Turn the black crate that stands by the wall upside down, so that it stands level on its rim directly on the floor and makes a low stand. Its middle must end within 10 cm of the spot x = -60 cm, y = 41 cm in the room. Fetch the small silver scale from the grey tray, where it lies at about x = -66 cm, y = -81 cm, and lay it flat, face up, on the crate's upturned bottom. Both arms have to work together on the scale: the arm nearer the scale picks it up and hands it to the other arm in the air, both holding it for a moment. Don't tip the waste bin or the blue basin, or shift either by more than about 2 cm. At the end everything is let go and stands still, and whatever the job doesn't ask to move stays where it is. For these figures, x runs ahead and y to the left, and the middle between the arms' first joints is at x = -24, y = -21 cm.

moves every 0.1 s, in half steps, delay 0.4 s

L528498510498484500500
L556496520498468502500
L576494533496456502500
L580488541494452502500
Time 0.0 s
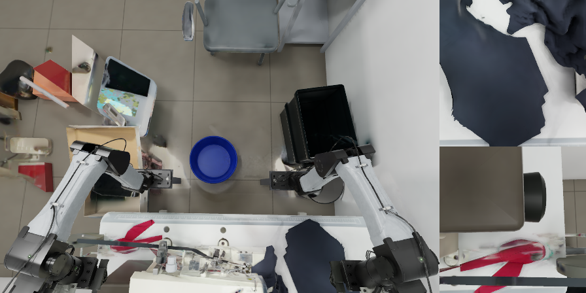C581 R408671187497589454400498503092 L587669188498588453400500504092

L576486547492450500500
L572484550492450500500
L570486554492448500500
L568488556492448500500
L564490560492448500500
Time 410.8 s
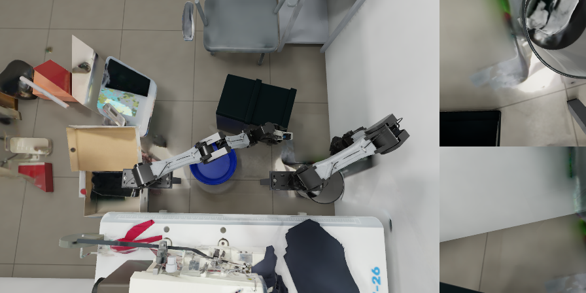C581 R589798318589542518502536407038 L650807297509599495468498405000

hold
R500500500500500500508
hold
hold
R500500500500500500508
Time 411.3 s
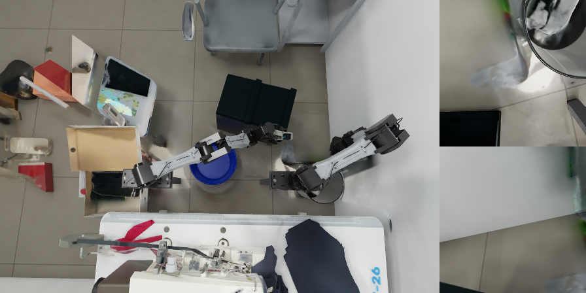C581 R589798318589542518502536407035 L650807297509599495468498405000

hold
hold
R500500500500500500508
hold
hold
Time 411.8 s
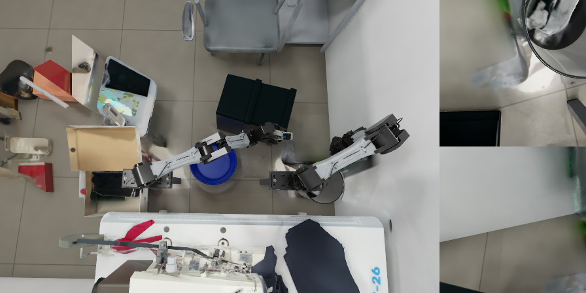C581 R589798318589542518502536407032 L650807297509599495468498405000

R500500500500500500508
hold
hold
R500500500500500500508
hold
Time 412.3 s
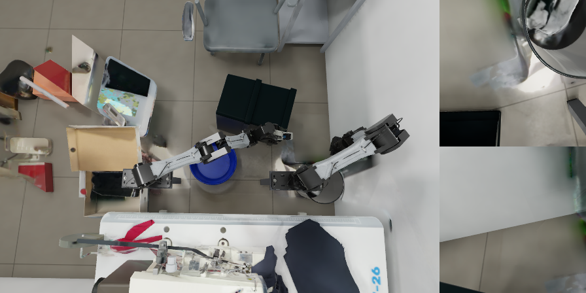C581 R589798318589542518502536407030 L650807297509599495468498405000

hold
R500500500500500500508
hold
hold
R500500500500500500508
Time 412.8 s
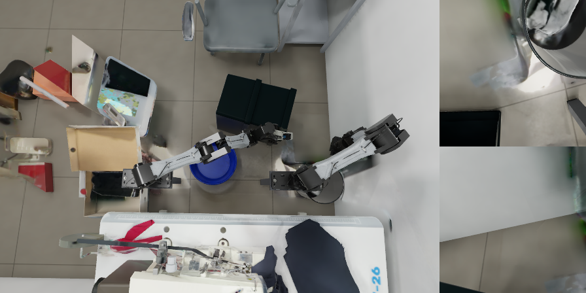C581 R589798318589542518502536407027 L650807297509599495468498405000

hold
hold
R500500500500500500508
hold
hold
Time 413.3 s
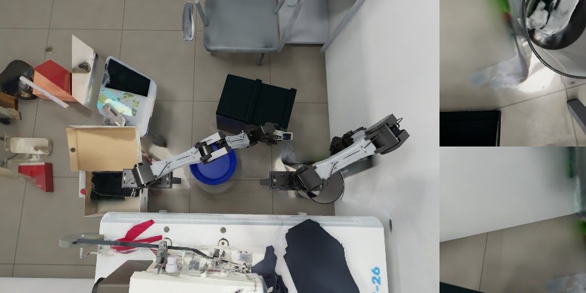C581 R589798318589542518502536407024 L650807297509599495468498405000

R500500500500500500508
hold
hold
R500500500500500500508
hold
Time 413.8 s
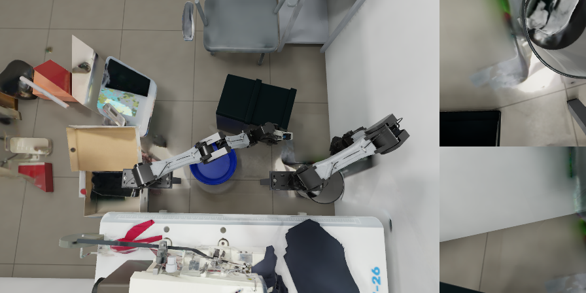C581 R589798318589542518502536407022 L650807297509599495468498405000

hold
R500500500500500500508
hold
hold
R500500500500500500508
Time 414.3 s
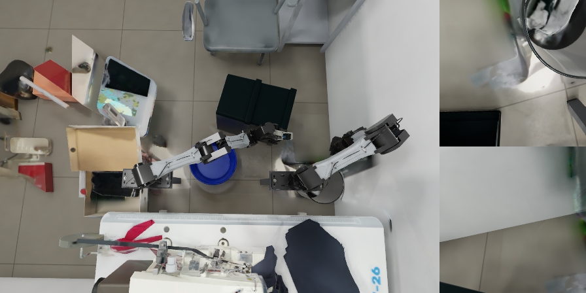C581 R589798318589542518502536407019 L650807297509599495468498405000

hold
hold
R500500500500500500508
hold
hold
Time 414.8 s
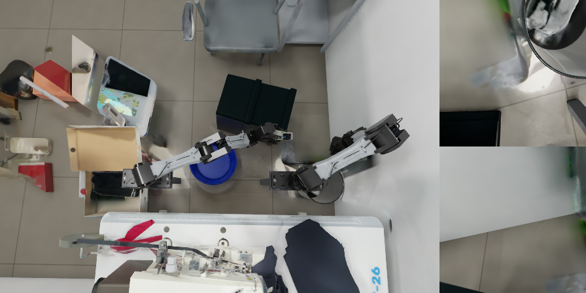C581 R589798318589542518502536407017 L650807297509599495468498405000

R500500500500500500508
hold
hold
R500500500500500500508
hold
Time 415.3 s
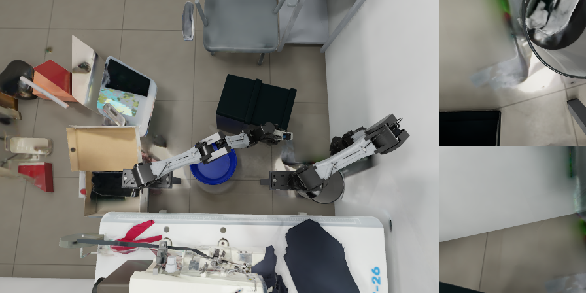C581 R589798318589542518502536407014 L650807297509599495468498405000

hold
R500500500500500500508
hold
hold
R500500500500500500508
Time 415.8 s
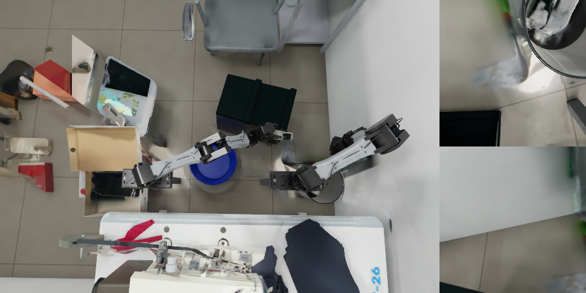C581 R589798318589542518502536407012 L650807297509599495468498405000

hold
hold
R500500500500500500508
hold
hold
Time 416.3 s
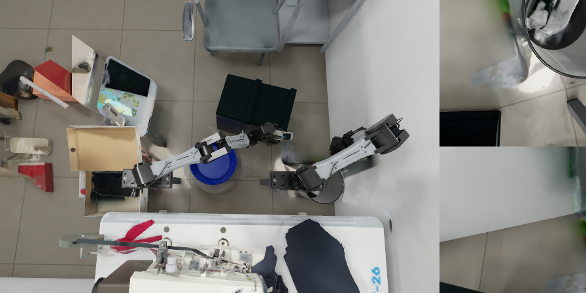C581 R589798318589542518502536407009 L650807297509599495468498405000

R500500500500500500508
hold
hold
R500500500500500500508
hold
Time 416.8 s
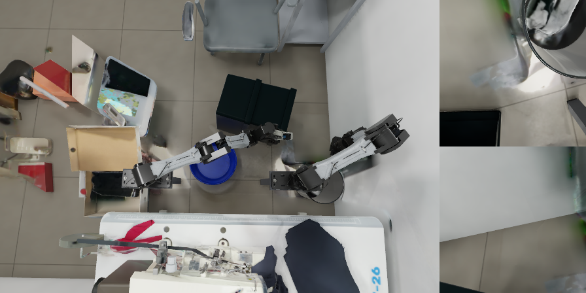C581 R589798318589542518502536407007 L650807297509599495468498405000

hold
R500500500500500500508
hold
hold
R500500500500500500508
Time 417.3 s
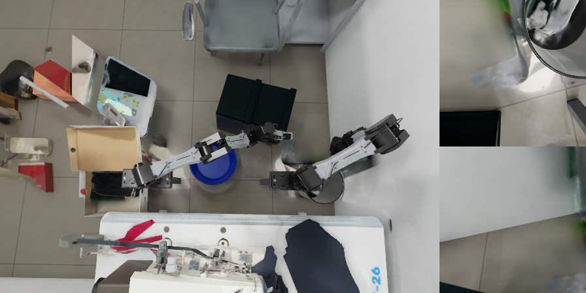C581 R589798318589542518502536407004 L650807297509599495468498405000

hold
hold
R500500500500500500508
hold
hold
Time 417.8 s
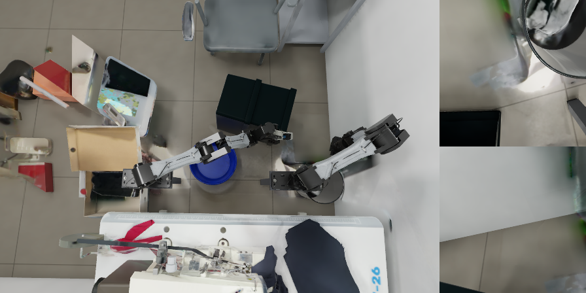C581 R589798318589542518502536407001 L650807297509599495468498405000

hold
R472500508498498502514 L486500506
R442502516496496504508 L474500512
R432496524494496506500 L468498516
R440458542496496500504 L470496526
R454424546498496492508 L472494530
R466416538498500490500 L474494528
R460426532496502492508 L472494526504502498500
R448440528494502494507 L472494526
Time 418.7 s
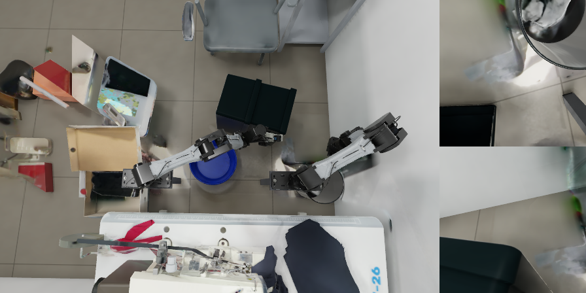C581 R576809318585549519502533406008 L645808297507600493469496405000

R448448526494502494500 L474496526
R446450528494502496508 L470496528
R446446528496502494508 L468496528
R454440526498502492500 L470496526502504496500
R452440528498502492507 L470496526502504496500
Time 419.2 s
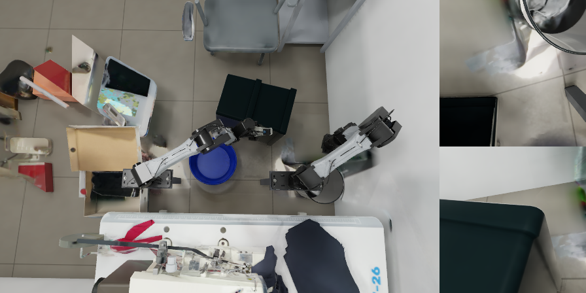C581 R562805325584551521506529405021 L638807300507600494470496405000

R446444528496504494507 L470496526502506496500
R450446528498504494500 L472496524502506496500
R448446530498504494508 L472496526502506496500
R446446528498504494508 L472496526502504496500
R452446526498504494500 L474496524502504496500
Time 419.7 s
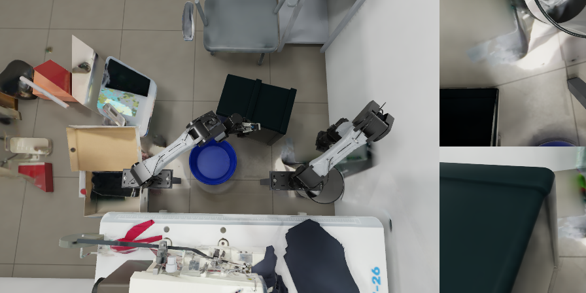C581 R546805329581554521509524403033 L631807304507600494471496405000

R448448528500504492507 L472496524502504496500
R444450528500504492507 L470496524502504494500
R448452526500504494500 L472498524502504494500
R446454528498504494508 L470498524502504496500
R444456528498506494508 L470498524502506496500
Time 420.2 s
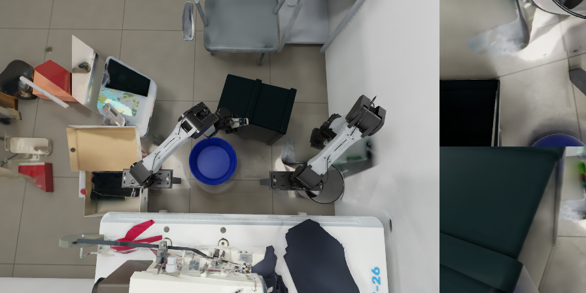C581 R531805334579558520511519402044 L624806308506600494470496405000

R448458526498506494500 L472498520502506496500
R444464526498504496507 L470498522502506496500
R442466524498504496507 L468498522502504496500
R446464524500506496500 L470500522502504496500
R444468528500504496507 L468500520500504496500
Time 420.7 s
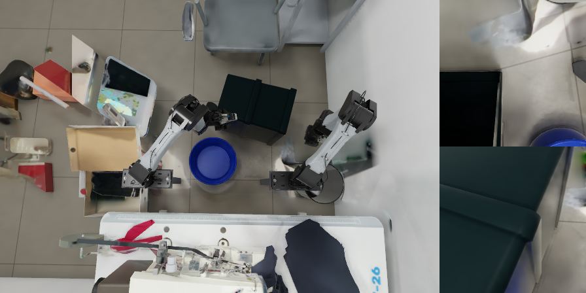C581 R515805339577560520514515402056 L616806312507600494471496404000

R442472530500504494506 L468502520500506496500
R448474528500506494500 L470502520500504496500
R448486528498504496505 L470504520502504496500
R452496530498504496505 L468506520500506496500
R460498534502504494500 L468508518500506496500
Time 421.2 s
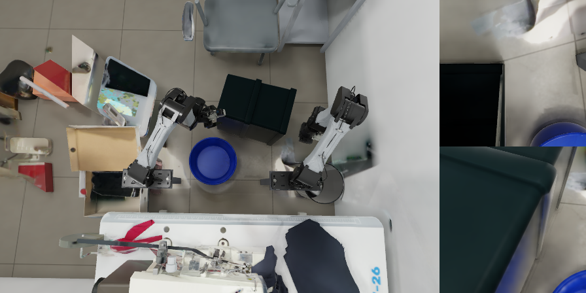C581 R500808343574564519517510402068 L610806315507600495471497404000

R466522526500504496500 L468512520500506496500
R472552510494504498500 L468516520500504496500
R478562498490504500500 L470518516
R486566500490502500500 L468524508496504496500
R492560508494500498500 L468530502494506498500
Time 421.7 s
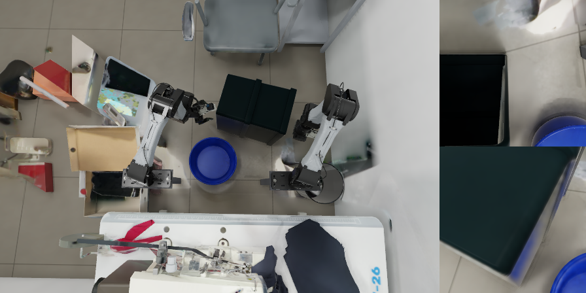C581 R488810350573566519520507402074 L602806319508600495471498404000

R496554512496500498500 L468534496494506498500
R496536504 L478530490494504498500
R504528502 L482530488494504498500
R510522506 L484528492494504498500
R514524504 L482528492494502498500
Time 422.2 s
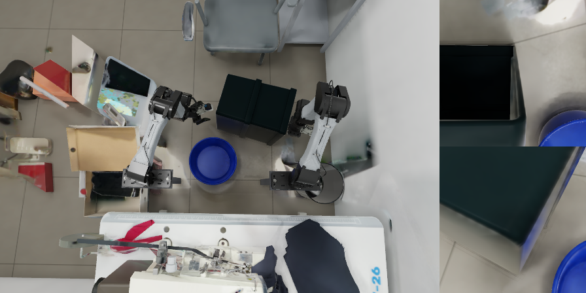C581 R484824352570569517521502402074 L597806324508600498471500404000

R514522498 L482528492494502498500
R512520496 L486528488494502498500
R514516494494500498500 L488526486494502498500
R516512494494500498500 L488526486494502498500
R518512492494500498500 L488526488494502498500
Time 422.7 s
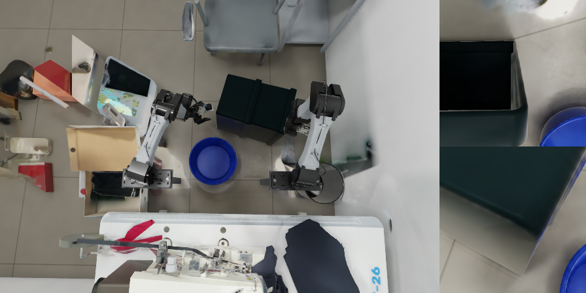C581 R484832355570569517521502402074 L593808326508600498470500405000

R518512492 L488526488494502498500
R514510492494500498500 L492524486494502498500
R512506490494500498500 L494522484494502498500
R510502490 L496522484494500498500
R510498492 L496522484494500498500
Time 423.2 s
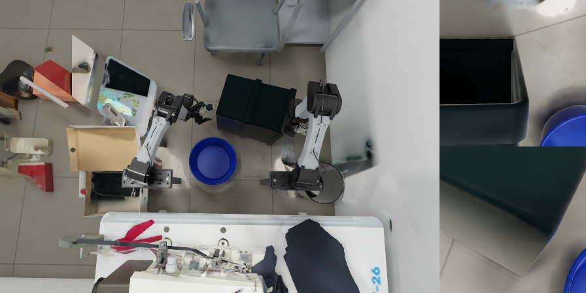C581 R485835355570569517522502402074 L591809326508600498469500405000

R510498492 L496522484494500498500
R510498490 L498518484494500498500
R508498492 L500508494
R504498494
R502498496
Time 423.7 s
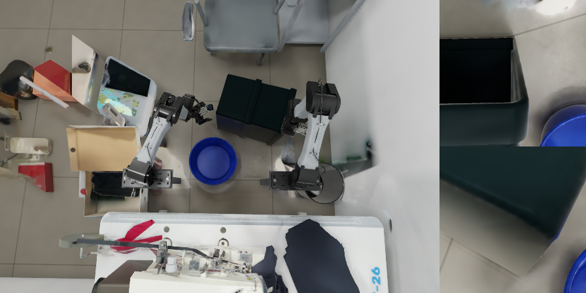C581 R486837355570570517522501402074 L590811326508600497469499405000

R502498496
R502498496
R502498496
hold
hold
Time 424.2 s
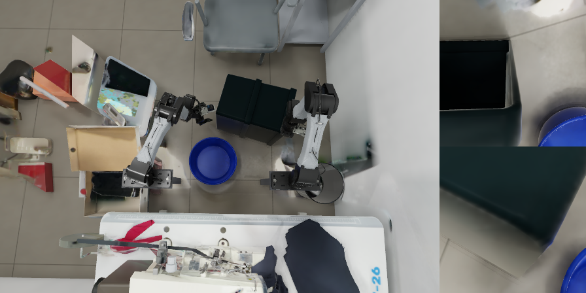C581 R487837355570570516522500402074 L590812325509599495469498405000

R518508508 L496512510500500496500
R536516518 L494524522498498492500
R544516520 L494532518498498492500
R540514516 L500530510
R530512516 L504524500
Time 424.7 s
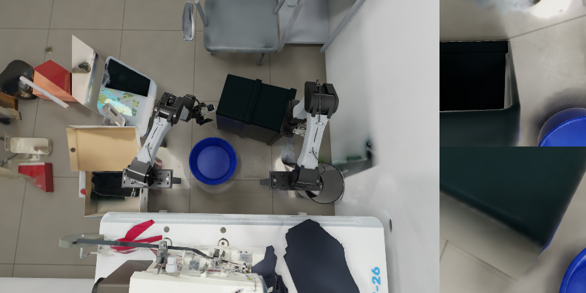C581 R487837355571569515522499402074 L590812325510599495469498405000

R524514516502494504500 L504520500
R522512516502494504500 L510518500502502496500
R520512516502494504500 L514518498502504494500
R516512516502494504500 L520520498502504490500
R514510516502494504500 L526524500502504488500
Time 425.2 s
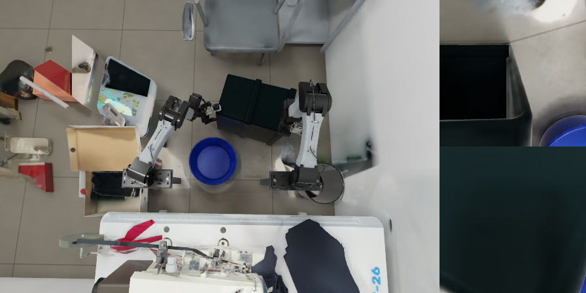C581 R495839356572568513519499402074 L589818327513599493470497405000

R516508512 L524524500502504488500
R516506510 L522522502504504490500
R516498512506500500500 L518520510506504494500
R518490516508504496500 L516518512506502494500
R520486516510506496500 L514518512506502496500
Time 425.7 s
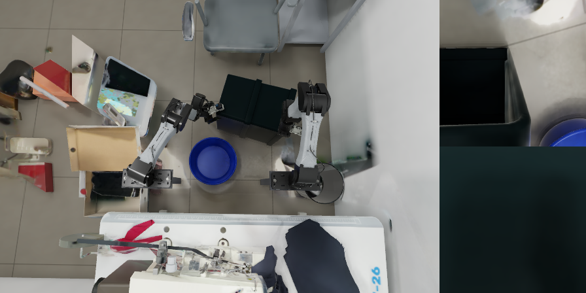C581 R499841358572568515521498402074 L589819326514599492470497405000

R524482518510504496500 L514518512506502496500
R530476518510504496500 L514518512506502496500
R532474518510504496500 L514518512506502496500
R530476518510504496500 L514518512506502496500
R530476518510504496500 L514518512506502496500
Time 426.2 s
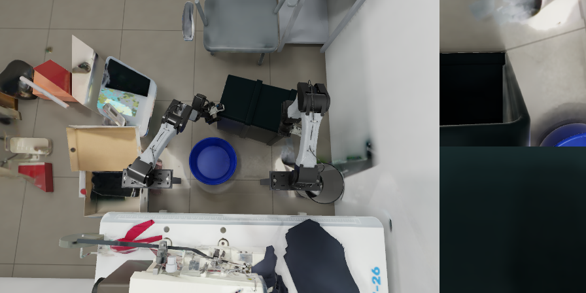C581 R500843357571569514522497402074 L590820324516598491470496405000

R530476518510504496500 L514518512506502496500
R530476518510504496500 L514518512506502496500
R530476518510504496500 L514518512506502496500
R530476518510504496500 L514518512506502496500
R530476518510504496500 L514518512506502496500
R530476518510504496500 L514518512506502496500
R530476518510504496500 L514518512506502496500
R530476518510504496500 L514518512506502496500
R530476518510504496500 L514518512506502496500
R530476518510504496500 L514518512506502496500
R530476518510504496500 L514518512506502496500
R500500500500500500500 L500500500500500500500
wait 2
L504502502
R508496500502502498495 L506504504504502498500
R512492500502504496495 L508506506508502496500
R518486500502506494495 L512510504508502496500
R524480500504508492508 L514514500506504494500
R536468502506510488500 L514516502506504496500
R548458504508514484500 L514516502506504496500
R560442508510518480500 L514516502506504496500
R572426510512522474500 L512516502506502496500
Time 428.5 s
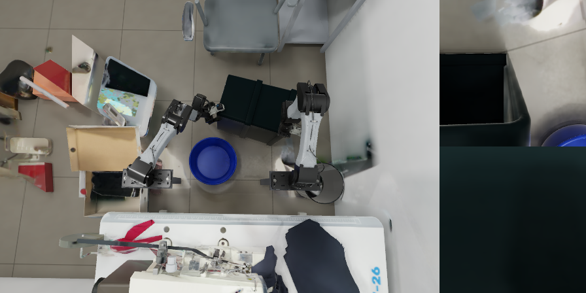C581 R500843357571569514522496403073 L590820324517598491470497405000

R580416515514524470500 L512516502506502496500
R588404517516528468500 L512516502504502496500
R590400517516528466500 L510516500
R590396519518528466500 L508516500
R592396519518528466500 L510516500
R590394515516528468500 L510516498
R500500500500500500500 L500500500500500500500
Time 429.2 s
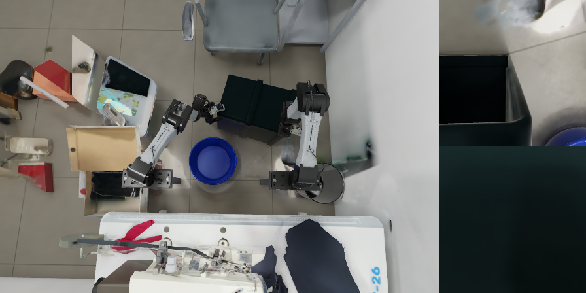C581 R501842357572568514522497403073 L590820325519598492470498405000

R500500500500500500500 L500500500
R500496506 L502494506
R500496506 L502494512
R500496506 L502494510
R498496506 L502494510
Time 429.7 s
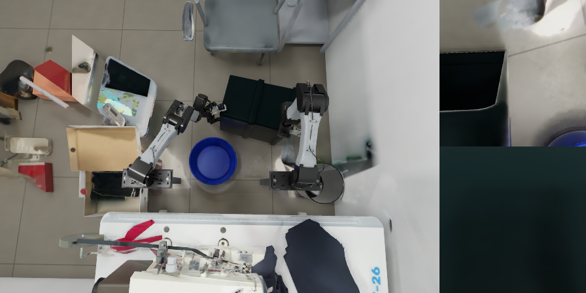C581 R504840357575565513520497402072 L591821324520598491470498405000

R500496506 L502476508
R500498506 L502458506
R500496506502500500508 L514450520508498504500
R500496506 L526448546512496510500
R500498504 L534466560512496510500
R500496506 L538482556508496508500
R500498504 L526490548508494506500
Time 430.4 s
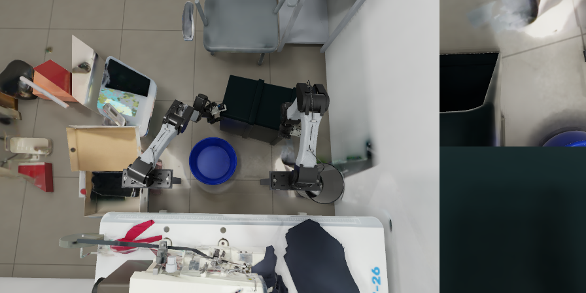C581 R504840357575565513520497402071 L591819322520597489470496405000

R500498504 L514500534508494504500
R500498504 L506512514504496504500
R500498504 L504516506
R500498504 L502520500
R500498504 L504520494
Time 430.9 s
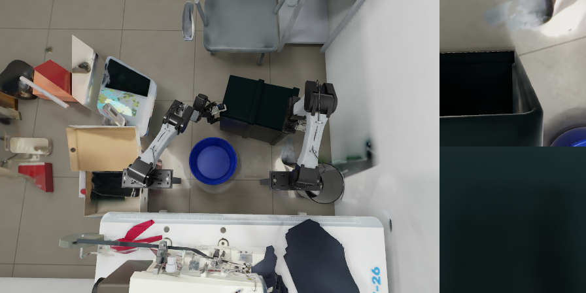C581 R504840357575565513520497402071 L596816330518598494471499404000

R500498504 L506520496
R500498504 L506518496
R500498504 L508516496502500500500
R500498504 L510520496502502498500
R500498504 L510520494
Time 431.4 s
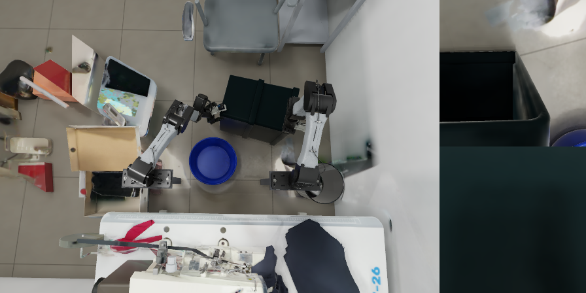C581 R504840357575565513520497402071 L596818330517598494472499404000

R500498504 L510518496
R500498504 L508518494
R500498504 L508518494
R500498504 L510518494
R500498504 L508518494
R500498504 L508518494
R500498504 L510518494
R500498504 L508518494
R500498504 L508518494
R500498504 L508518494
L510520494
L508518494
R512484506504504496500 L508516500
R524472510506508492500 L508512504
R538454514510512486500 L508512504
R552438518512514480500 L508512504
R564422522516518476500 L508512504
R576404527518522470500 L508512504
R580396527518524470500 L508512502
R586390527518526468500 L506512500
R584390523516524470500 L506512498
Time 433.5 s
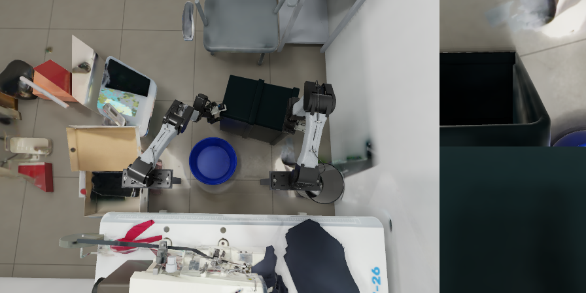C581 R504840357575564513519498402071 L596819330518598494472499404000

R586388523516524470500 L506512498
R586390519514524472500 L508510496
R586392515514522474500 L510510496
R588390513514522474500 L512510496
R588390511512522476500 L514508494
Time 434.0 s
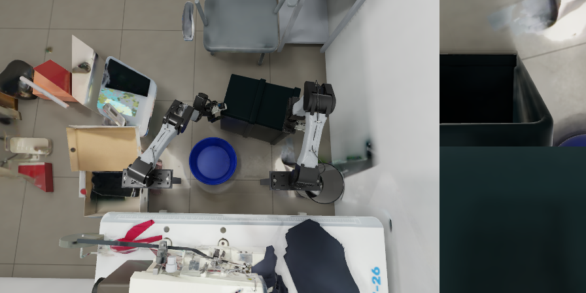C581 R505838359577562515518501402070 L597819330520598494472500404000

R584394507510520478500 L514508494
R582398505508518480500 L512506494500498502500
R582398503508518480500 L514506494
R584400501508518480500 L516506492500498500500
R586400499508520480500 L520506492
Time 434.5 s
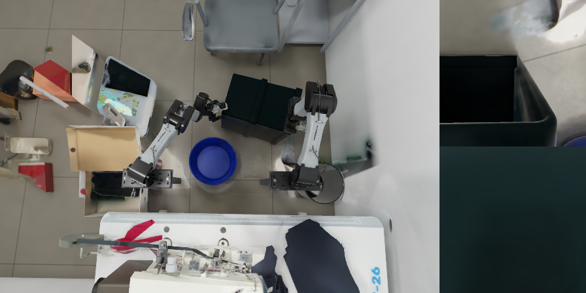C581 R507836359579560516517504401070 L598820330520598494470501405000

R586402495506520480500 L520506490
R586402495506520480500 L520506488498500498500
R500500500500500500500 L500500500500500500500
L500500500
R504496500
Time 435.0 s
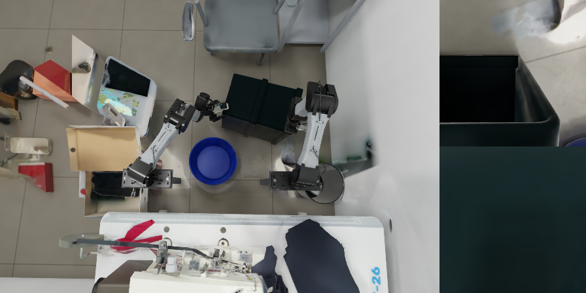C581 R508835359578561517518505402070 L600820331520598495471501404000

R506494500
R506494500
R504494498500502498514 L500502498498500506500
R502494498500502498509 L500504496498502510500
R498512494494498502500 L500508496502502514500
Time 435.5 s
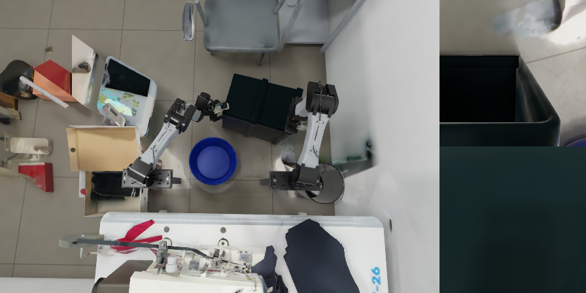C581 R508834359577561517518505402070 L600820331520598495471501404000

R492530488488494506500 L502512496506502516500
R494530490490494506500 L502512494506500514500
R494538488490492508500 L502512490504500510500
R496544486488492510500 L502512488
R496546484488492510500 L504514486
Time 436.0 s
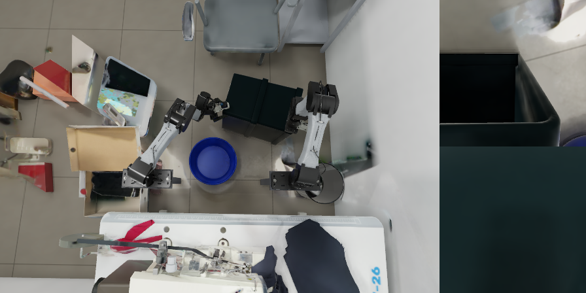C581 R509834360578561518518506402081 L600819331518598495471501404000

R498546482490492510500 L504514482
R498542480492492510500 L504514480
R500534482492492510500 L504514480
R504526482494494510500 L504516480
R508522480494496508500 L504516480
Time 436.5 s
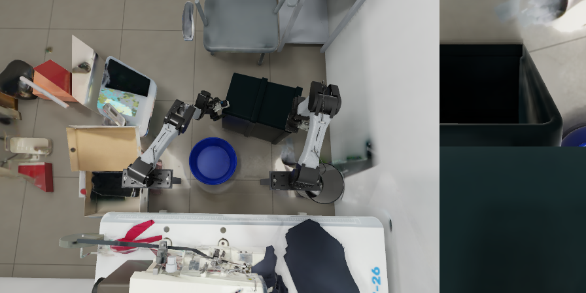C581 R508836362577562516519502402080 L599819333513599498470502405000

R512520478496498506500 L504516480
R512520478496498506495 L504514480
R512520478496498506495 L504516480
R510520480496498508495 L504516480
R510520480498498508495 L504514478
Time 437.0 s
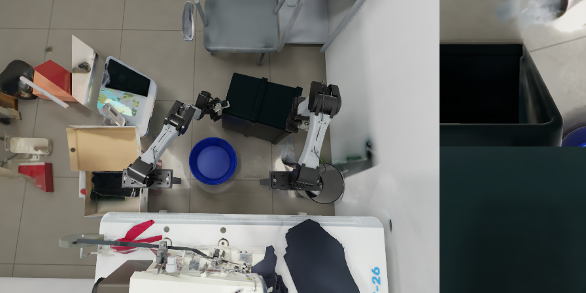C581 R509837362576562516520501402080 L599819333513599498470502405000

R512520480498498506495 L504514478
R510520478498498506495 L504516478
R510520478498500506508 L504516476
R510520478498500506500 L504516476
R512518478498500506500 L504516476
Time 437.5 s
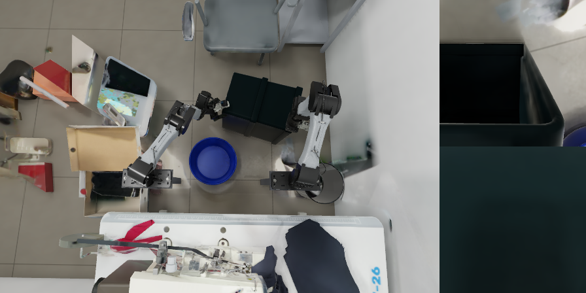C581 R508837362576563516521500402076 L599819333513599499470503405000

R510518478498500506500 L504516476
R510520478498500506500 L504516476
R510520478498500506500 L504514476
R512520478498500506500 L504516476
R512518478498500506500 L504516476
R510518478498500506500 L504516476
R512518478498500506500 L504516476
R512520478498500506500 L504514476
R510518478498500506500 L504516476
R512518478498500506500 L504514476
R526492480502506498500 L512514478494500496500
R542466484504510490500 L522512480492502488500
R544466482504510490500 L524512480492502488500
R558448486506516484500 L522512482492502486500
R574430491508520480500 L518510484492500484500
R584414493510524476500 L514510484492500484500
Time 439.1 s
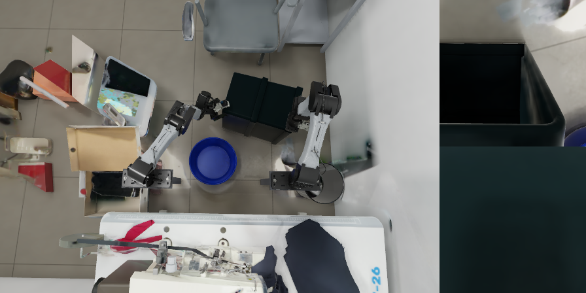C581 R508837362576563516521500402075 L599819334513599499470503405000

R592398497512528472500 L510510484494502486500
R594392499512528472500 L506508488496502492500
R596384501512530470500 L502508488496502494500
R596386501512530470500 L502508488
R594388501512530472500 L500508488
